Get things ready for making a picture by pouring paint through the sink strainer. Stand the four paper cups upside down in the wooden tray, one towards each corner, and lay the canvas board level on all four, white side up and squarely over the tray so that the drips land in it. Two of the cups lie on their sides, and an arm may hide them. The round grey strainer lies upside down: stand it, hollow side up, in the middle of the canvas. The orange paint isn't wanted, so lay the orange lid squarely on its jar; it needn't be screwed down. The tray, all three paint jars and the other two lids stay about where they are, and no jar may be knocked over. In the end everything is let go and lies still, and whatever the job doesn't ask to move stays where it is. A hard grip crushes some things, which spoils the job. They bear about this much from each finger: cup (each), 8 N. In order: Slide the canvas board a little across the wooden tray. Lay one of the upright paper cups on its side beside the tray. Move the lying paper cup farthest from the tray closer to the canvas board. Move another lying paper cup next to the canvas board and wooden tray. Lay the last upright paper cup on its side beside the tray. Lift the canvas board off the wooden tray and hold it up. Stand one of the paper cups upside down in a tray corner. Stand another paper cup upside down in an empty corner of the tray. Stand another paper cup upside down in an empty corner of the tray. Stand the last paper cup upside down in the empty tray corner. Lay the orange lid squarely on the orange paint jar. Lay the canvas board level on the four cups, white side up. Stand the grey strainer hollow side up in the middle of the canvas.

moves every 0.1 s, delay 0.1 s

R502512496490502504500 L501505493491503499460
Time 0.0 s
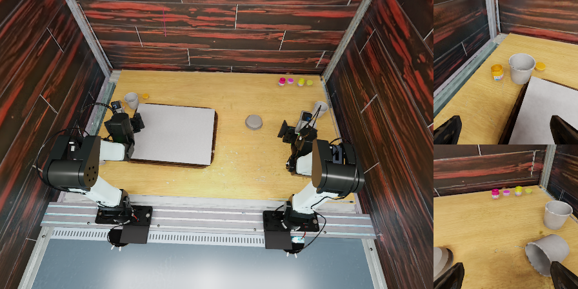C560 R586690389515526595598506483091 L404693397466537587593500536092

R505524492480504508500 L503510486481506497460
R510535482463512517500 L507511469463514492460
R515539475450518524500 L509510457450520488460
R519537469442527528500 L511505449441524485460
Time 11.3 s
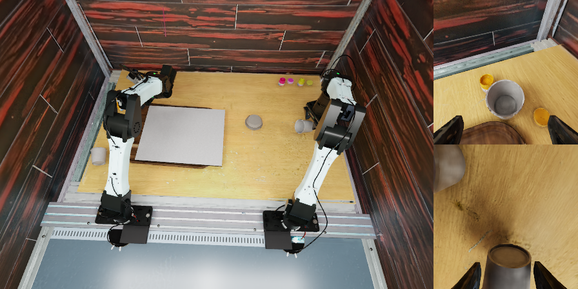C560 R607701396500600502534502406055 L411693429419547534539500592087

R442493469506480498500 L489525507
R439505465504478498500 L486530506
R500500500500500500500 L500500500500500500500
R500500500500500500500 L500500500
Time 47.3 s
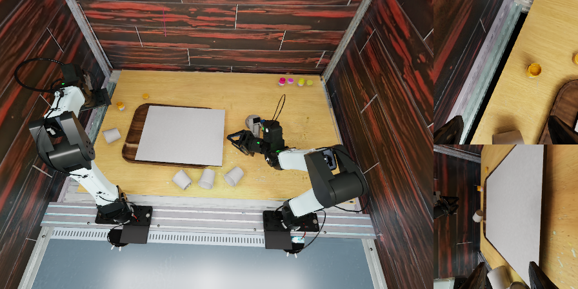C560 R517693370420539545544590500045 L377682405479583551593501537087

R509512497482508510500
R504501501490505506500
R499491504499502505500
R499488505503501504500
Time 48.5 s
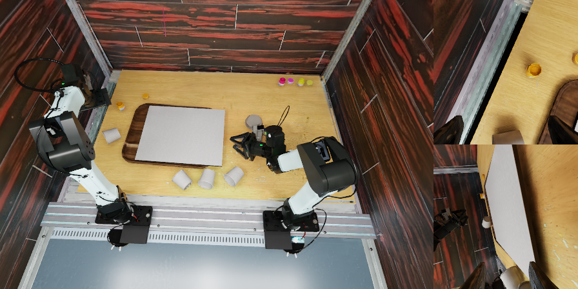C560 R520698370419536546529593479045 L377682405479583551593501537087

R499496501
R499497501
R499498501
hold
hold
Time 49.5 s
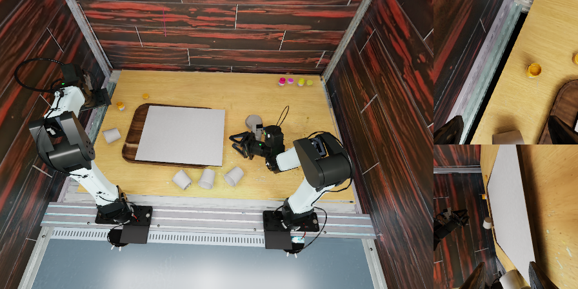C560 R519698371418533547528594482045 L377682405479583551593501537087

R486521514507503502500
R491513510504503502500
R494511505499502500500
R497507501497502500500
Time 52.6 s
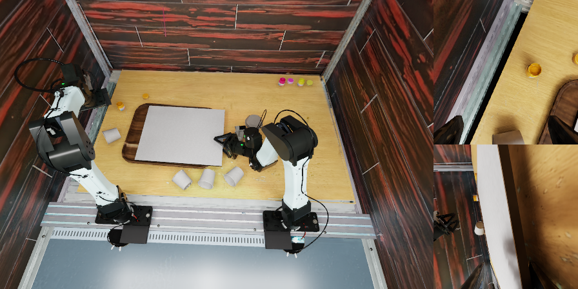C560 R504711378418535546529594481045 L377682405479583551593501537087

R498495506503500502460
R497480507509499507477
R500484503507499507485
R504486500506500508487
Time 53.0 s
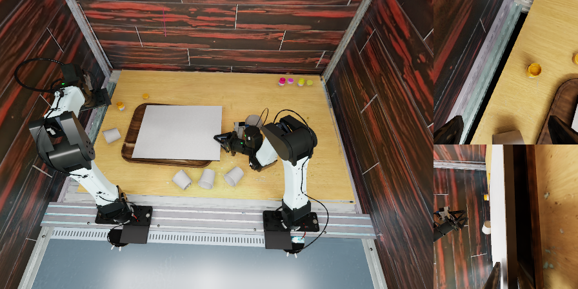C560 R502705380416524548524597493013 L377682405479583551593501537087

R506488499506500508489
R507495499505501505491
R506494500505500504491
R505488502504500504491
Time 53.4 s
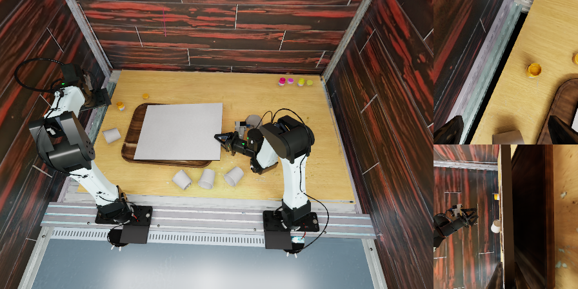C560 R502703379415517549517598496010 L377682405479583551593501537087

R504483502502500504491
R503468502502500507491
R502453502502500511491
R501438502503500514491
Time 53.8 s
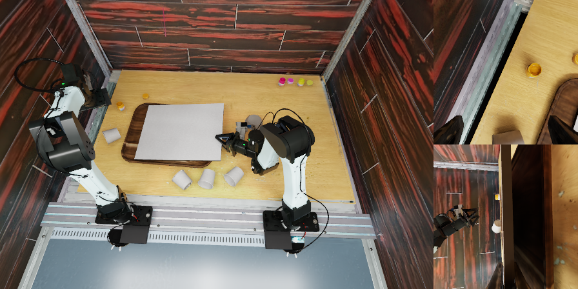C560 R503701379415516550516599496009 L377682405479583551593501537087

R501430503504500516492
R500434505506499515492
R499439507509499515492
R498446507512499513492
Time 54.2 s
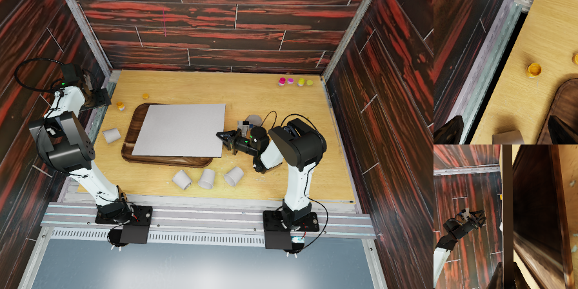C560 R504696378415516550511598486009 L377682405479583551593501537087

R497450506513498512492
R496450506515498511492
R496448506516498511492
R496448506517498511492
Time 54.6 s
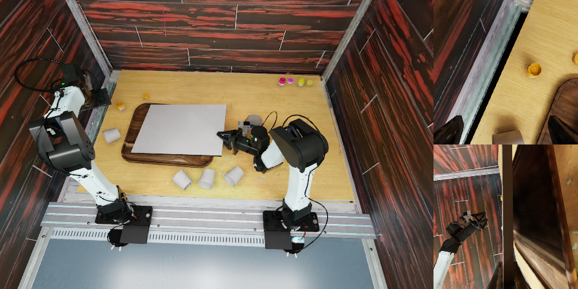C560 R505695378415517550509598482009 L377682405479583551593501537087

R496453506517498510492
R496462505515498508492
R497472503512499506492
R499481501509500504492
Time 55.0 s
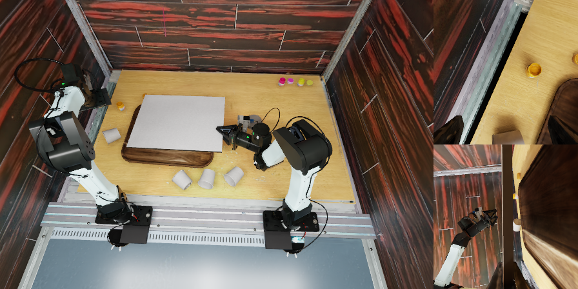C560 R504687379413508549503599490009 L377682405479583551593501537087

R500487501506501503492
R501492502504501502492
R501495502503501501492
R501499502
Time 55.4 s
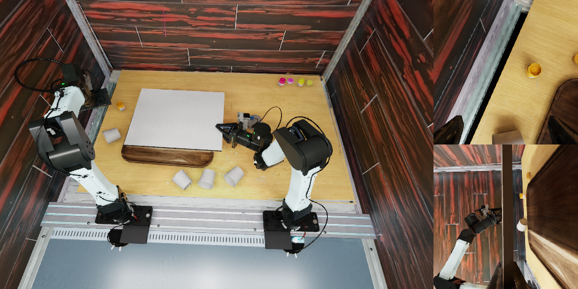C560 R503683379413502549500600496009 L377682405479583551593501537087

hold
R501502501
R501503501
R501503501
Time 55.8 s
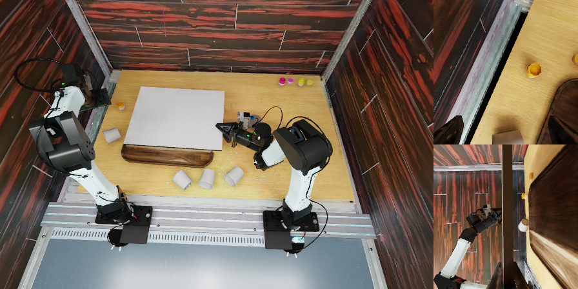C560 R503682379413501549500600498009 L377682405479583551593501537087

R501503501
R501503501
R500503501
R500503500
R500503500
R506499501499504500492 L504506493494506499500
R513496502500507500492 L509512486487512499500
R531489503500517500492 L518521471474528500500
R547484504500525501492 L524527461464542500500
R561484505499531500492 L526528456457554501500
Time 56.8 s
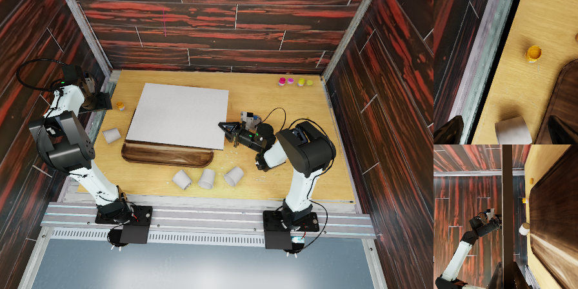C560 R506681380415500553499600499009 L379685401483588544596504529087

R567487508498535500492 L527529450453561501500
R570496507495537498492 L524523453454564502500
R571504505492537498492 L522517457456566504500
R571511504490536497492 L516512461461559504500
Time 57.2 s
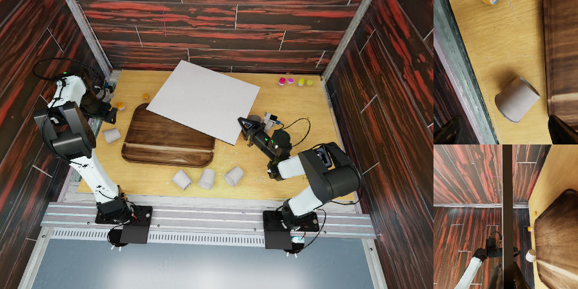C560 R525672379435496576498600503009 L385692391494599512596509475087

R571515504490536497492 L510509463464552504500
R571517503490536498492 L504504484479540505500
R571517502491536498492 L501500508493531505500
R571515501492535498492 L499498513499520503500
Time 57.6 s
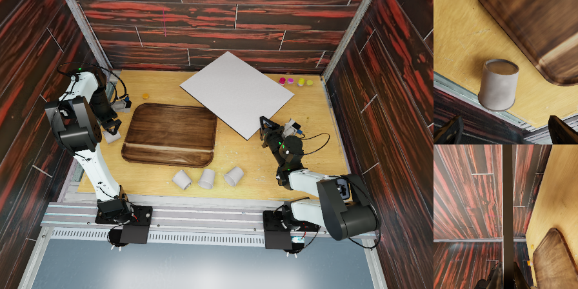C560 R548669379470500595500600500009 L390695383486598486567499426087

R571512501494535499492 L498499511500512502500
R571509500496535499492 L498501505499506501500
R570507499497534500492 L499501503498504500500
R564506498498531500492 L499501502498503500500
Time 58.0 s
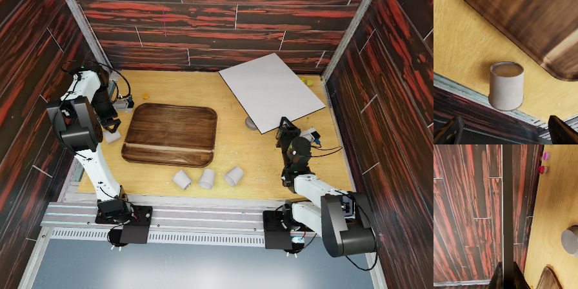C560 R567670378500503600500600497009 L390694386482598489559501419087

R558503498499529500492 L500501502
R541499499501520500492 L500502500
R528495501502513501492 L501503498
R514490502504507501492 L501502497
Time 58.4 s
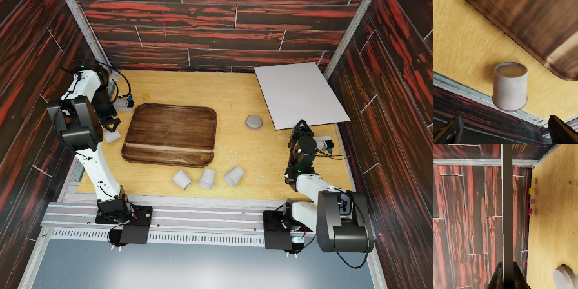C560 R586673376532507595500600493009 L389694387482598489557502418087

R505487503505503501492 L501500498
R501487504505501501492
R500487504505501501492
R500487504505501501492
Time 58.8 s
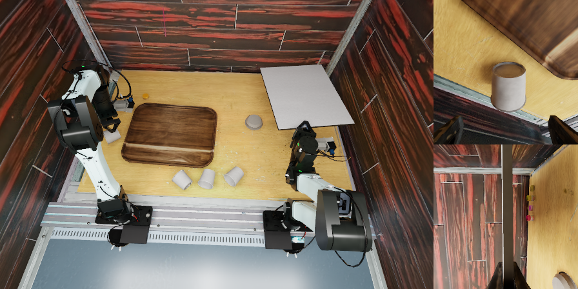C560 R588673376535507593500600492009 L389695387482598488556500417087

R500487504505501501492
R501488504505501501492
R501490503504501500492
R500493502
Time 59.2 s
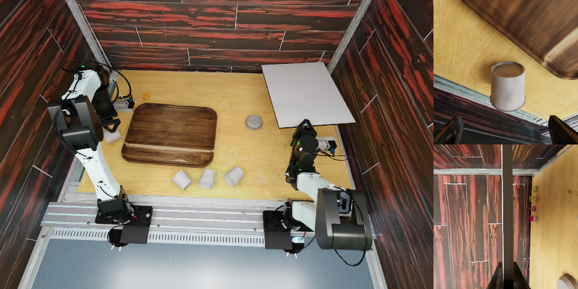C560 R589671377536505593500600494009 L389695387482598488556500417087

R500497500
hold
hold
hold
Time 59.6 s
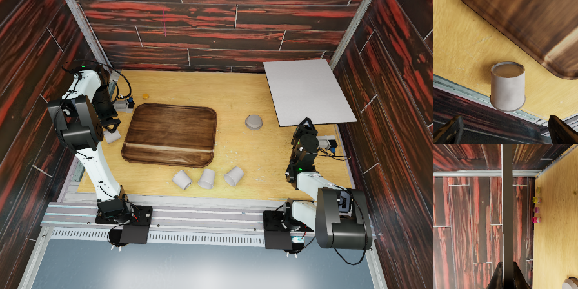C560 R589670377537503593500600496009 L389695387482598488556500417087

hold
L500503500
L499505501500499502500
L498512501499499504500
L497519502499499506500
L496525500498499507500
L496529499497499507500
L495528499498498507500
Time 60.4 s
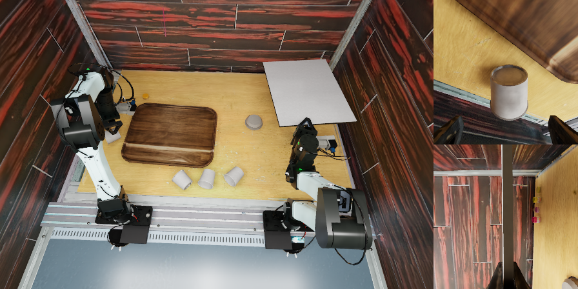C560 R589670377536504593500600496009 L389698387478597486555501417087

L496527499498498507500
L496524499499498506500
L497522499500498505500
L498520499500498503500
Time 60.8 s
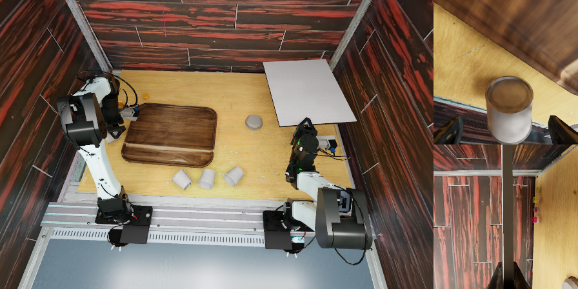C560 R589670377536504593500600496009 L389706386473595483555500416087

L499519498501498502500
L499519500501498502500
L499520501502498502500
L500516498500498501500
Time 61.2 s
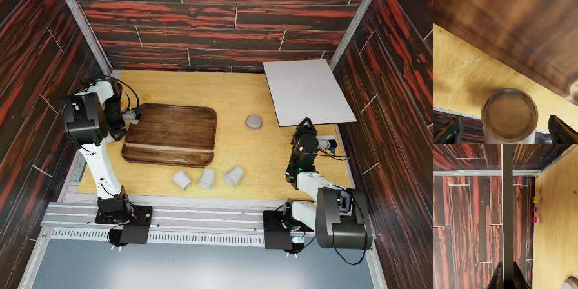C560 R589670377536504593500600496009 L389711386471594482555501417087

L501512492498498500500
L501507492
L501506493
L500505494
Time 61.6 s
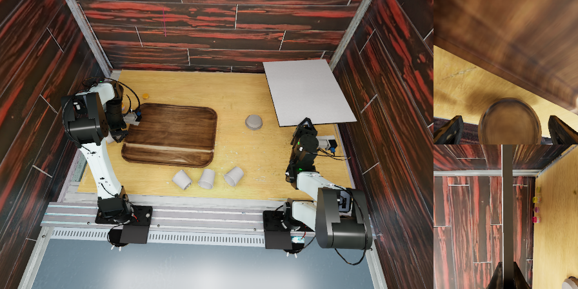C560 R589670377536504593500600496009 L389713386471594482555501417087

L500505494
L500505494
L500505494
L500504495
L500502498
L499501500
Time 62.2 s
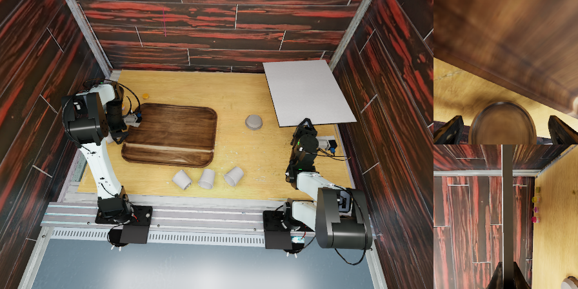C560 R589671377536504593500600496009 L389714385471594480556500417087

hold
hold
hold
hold
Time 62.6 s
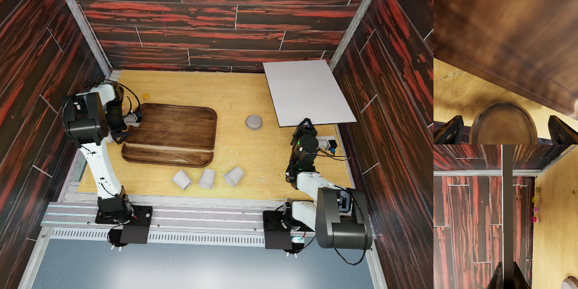C560 R589671377536504593500600496009 L389715385471594481556500417087

hold
L500500499500500500465
L500500500500500500465
L500500500500500500480
hold
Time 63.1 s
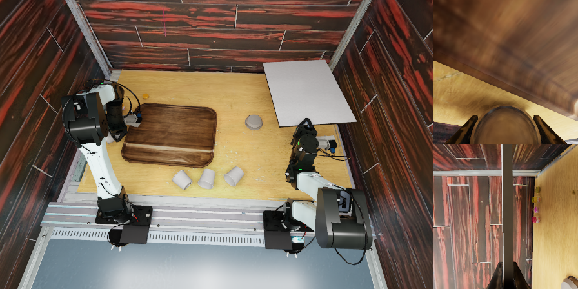C560 R589671377536504593500600496009 L389715385471594480556500417055

hold
hold
L500489506509497501500
L499478511517493502500
L500449519536484502500
